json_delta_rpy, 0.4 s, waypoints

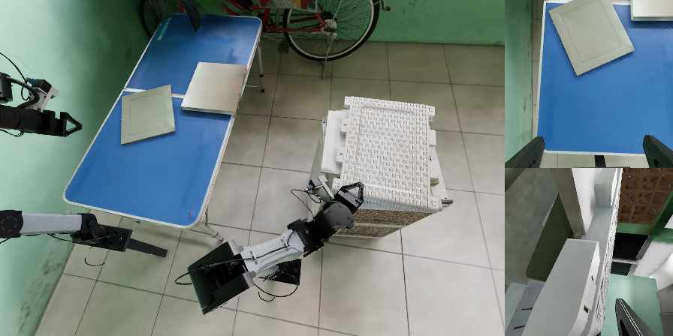R 240 -541 163, 80 -55 -23, 20 -12 97, 52. L 274 348 306, 48 -2 -88, 0 -100 2, 92. Camera -53 -341 864, 42 15 -90, 17 -98 -9

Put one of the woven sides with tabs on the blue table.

{"right": {"position": {"x": 5.4, "y": -1.8, "z": 3.4}, "rotation": {"roll": 0.3, "pitch": -0.7, "yaw": 0.1}, "grip": 0.11}, "left": {"position": {"x": 0.2, "y": 0.0, "z": 0.2}, "rotation": {"roll": 0.0, "pitch": -0.1, "yaw": 0.0}}}
